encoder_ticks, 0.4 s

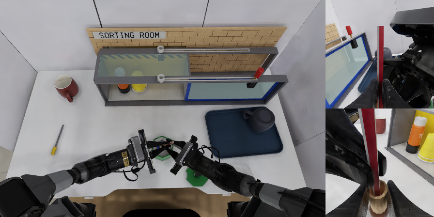R joints 52 78 -20 -7 -38 -2, 216 -21 152, 55 79 -27, 83 -55 9, 20. L joints -42 84 -26 36 -57 -4, 204 -16 193, 32 -95 -5, -92 -30 -24, 6. Camera 2 2 868, 45 -1 -89, 0 -100 1
2635,2940,1816,1964,1615,2031,20,1572,3008,1755,2457,1403,2000,6

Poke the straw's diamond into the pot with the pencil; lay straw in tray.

2635,2939,1816,1963,1615,2031,8,1571,3004,1755,2456,1409,2000,0
